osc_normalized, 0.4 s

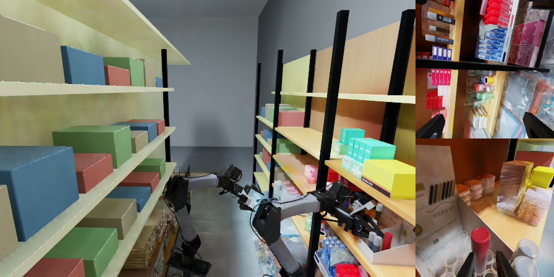R 23 -504 78, -56 -81 -18, -83 56 5, 25. L 224 -53 15, 7 -90 -43, -31 39 -87, 92. Camera -841 -213 574, 91 37 -21, 38 -93 0

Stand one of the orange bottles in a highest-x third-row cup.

[0.109, 0.026, 0.023, -0.029, -0.027, 0.208, 0.47, 0.000, 0.000, 0.000, 0.000, 0.000, 0.000, -0.99]
